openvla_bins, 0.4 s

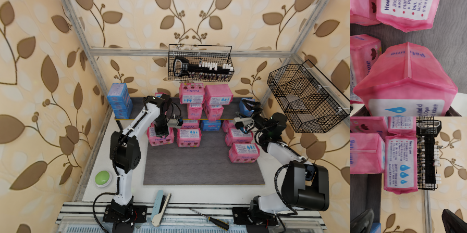R 341 -46 813, -56 -66 50, 3 -62 -78, 92. L -66 88 879, 7 60 80, 13 79 -60, 66. Camera 882, 0 -64 -77

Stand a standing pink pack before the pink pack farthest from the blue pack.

125 120 133 130 128 126 255 130 134 147 129 130 139 70
